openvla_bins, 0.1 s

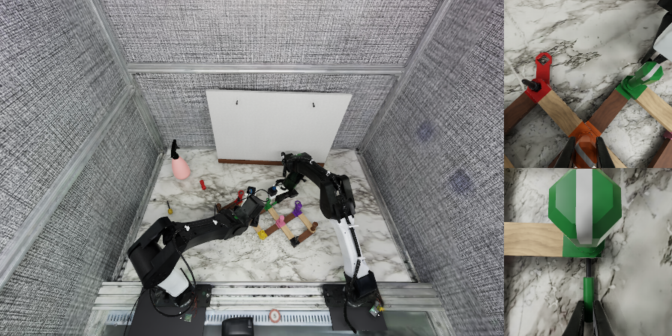R 126 154 999, -43 76 48, -55 -64 53, 9. L -10 185 893, 16 -2 99, 97 19 -15, 19. Camera 886, 0 -64 -77

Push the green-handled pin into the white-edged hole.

127 129 128 128 128 128 0 128 128 128 128 128 128 27
